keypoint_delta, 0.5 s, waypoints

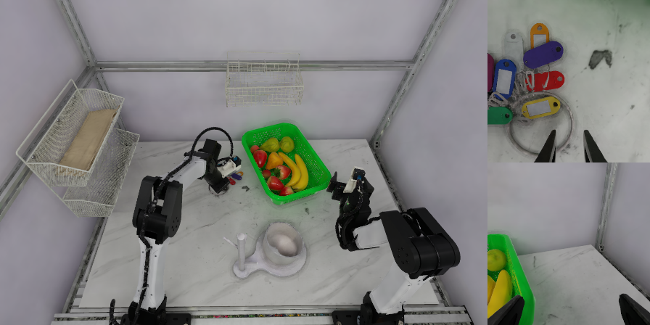R 376 735 556, 28 6 96, 96 -2 -28, 92. L -74 846 596, 30 92 23, 62 0 -79, 24. Camera 889, 0 76 65, 100 0 0

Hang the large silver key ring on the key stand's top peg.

R500500500 L499542494498499502503500495
